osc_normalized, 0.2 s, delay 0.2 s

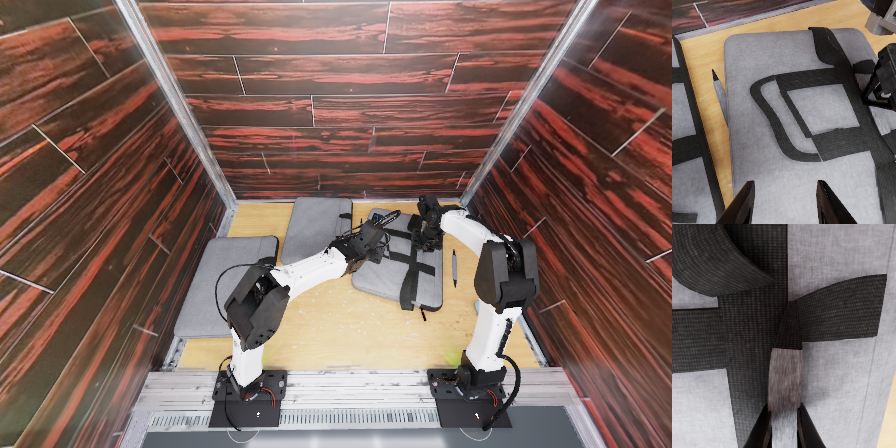R 419 -268 69, 14 -6 -99, -30 -96 1, 19. L 382 -74 149, 60 -43 -67, -50 -86 10, 41. Camera -46 59 801, 63 0 -78, -1 -100 -1

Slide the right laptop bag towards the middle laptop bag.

[-0.104, 0.042, -0.004, 0.004, 0.006, -0.077, 1.00, 0.000, 0.000, 0.000, 0.000, 0.000, 0.000, 0.11]
